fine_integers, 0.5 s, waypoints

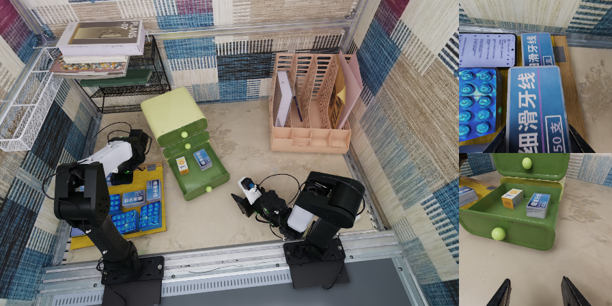R 224 -74 67, 73 60 -33, 64 -77 0, 49. L 322 387 90, 5 68 -73, 100 2 9, 53. Camera -150 -21 901, 55 -3 -84, -10 -100 -2
22396,-7442,6725,-21449,-7719,-15305,4946,32204,38660,9024,-17645,-18560,-7815,5288

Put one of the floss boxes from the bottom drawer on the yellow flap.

22384,-7452,6717,-21451,-7721,-15303,4962,31656,38852,9054,-17592,-18481,-7612,1153
